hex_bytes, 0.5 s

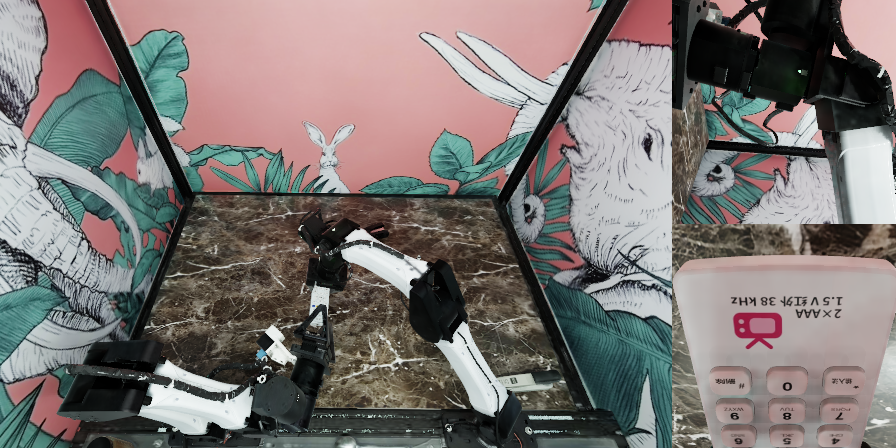R -31 818 453, -21 98 -1, 98 21 -6, 48. L -16 649 285, 27 -3 96, -12 -99 0, 80. Camera 889, 1 77 64, 100 -1 0

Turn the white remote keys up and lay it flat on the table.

7DF84D92B75B80D7C2A348087FB8007FC7EF7F6218
